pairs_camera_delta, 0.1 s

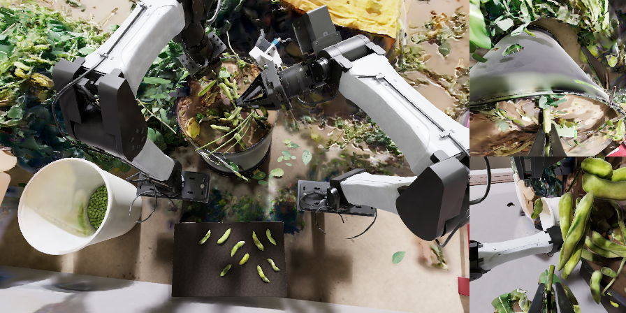R 19 -115 541, -89 31 33, 41 24 88, 11. L -51 -213 662, 26 26 93, 80 -60 -6, 5. Camera 927, -6 -23 -97

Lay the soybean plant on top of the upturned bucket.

R: position x=+0 y=+0 z=+1 rotation rx=+0.0 ry=+0.4 rz=-0.1 grip=+23 | L: position x=+0 y=+0 z=+0 rotation rx=-0.1 ry=-0.2 rz=+0.2 grip=-5
